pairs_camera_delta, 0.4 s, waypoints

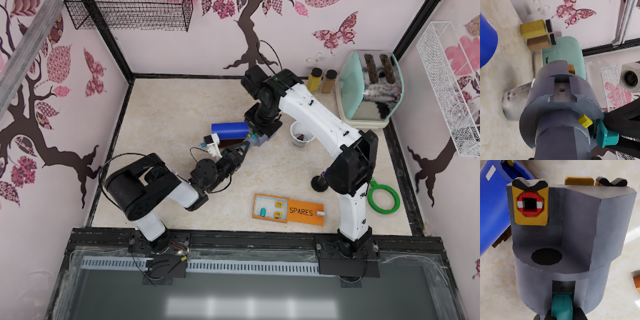R 54 -88 815, -18 37 91, 73 67 -13, 11. L 17 -43 840, 67 -65 36, 17 -34 -92, 34. Camera 875, -2 -46 -89

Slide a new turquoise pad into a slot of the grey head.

R: position x=+2 y=+5 z=+3 rotation rx=+1.2 ry=+2.5 rz=+0.5 grip=-11 | L: position x=+0 y=-1 z=+0 rotation rx=+0.3 ry=+0.0 rz=+0.1 grip=-34
